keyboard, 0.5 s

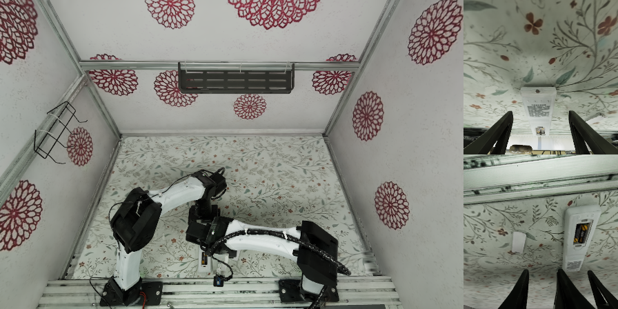R -23 830 231, 2 99 15, -100 1 7, 39. L -95 873 330, 0 97 -25, 100 1 4, 73. Camera 915, 1 78 62, 100 -1 0

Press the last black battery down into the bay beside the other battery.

L> a15 r13 s1 i3
